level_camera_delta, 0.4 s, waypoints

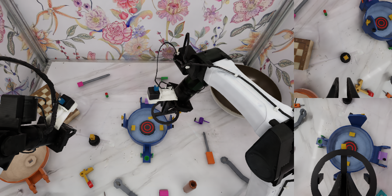R 73 524 319, -48 87 -13, -21 2 98, 9. L -239 523 240, 29 82 49, 87 -1 -49, 14. Camera 696, 1 81 58, 100 -1 0

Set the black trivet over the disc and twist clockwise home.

R444558508502472503491 L500500500500500500499
